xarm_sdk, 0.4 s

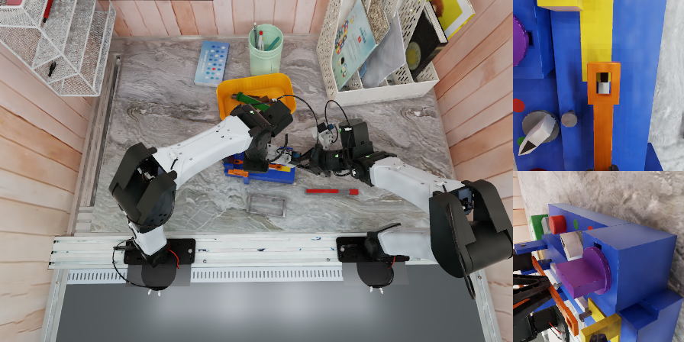R 242 -91 65, 14 84 -53, -7 -52 -85, 0. L 239 15 70, -1 -8 -100, -99 14 0, 8. Camera -18 20 808, 30 1 -95, -1 -100 -1
right.set_servo_cartesian([241.7, -91.2, 65.4, -122.0, -0.5, -8.9])
right.set_gripper_position(0)
left.set_servo_cartesian([238.9, 15.4, 69.7, -179.9, -4.7, -98.1])
left.set_gripper_position(78)

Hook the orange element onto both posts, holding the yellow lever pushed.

right.set_servo_cartesian([241.3, -90.7, 65.4, -122.0, -0.5, -8.8])
left.set_servo_cartesian([238.6, 13.6, 66.5, -179.9, -5.3, -98.1])
left.set_gripper_position(15)
